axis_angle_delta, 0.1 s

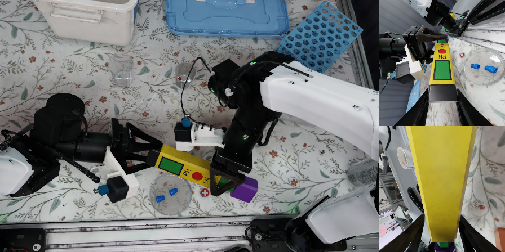R 110 -127 81, -55 28 -78, 74 -27 -62, 59. L 163 0 87, -4 -95 -30, -54 27 -79, 44. Camera -1 3 694, 34 -12 -93, -4 -99 11

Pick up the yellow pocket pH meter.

right position: 0.1 0.3 -0.1; rotation: 0.43 -0.62 -0.65 0.8; gripper: 6.0
left rotation: 0.67 -0.25 0.70 0.1; gripper: 0.0
